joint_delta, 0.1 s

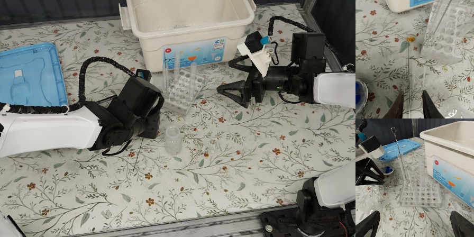R joints -5 83 36 8 -60 -31, 332 -184 141, 45 84 -31, 86 -50 -8, 90. L joints -51 96 50 -5 -18 -25, 297 24 59, 61 -25 -75, -35 -94 3, 23. Camera -141 8 711, 54 -8 -84, -14 -99 0

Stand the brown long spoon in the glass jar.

R497492500506498505501 L501498494512473496499
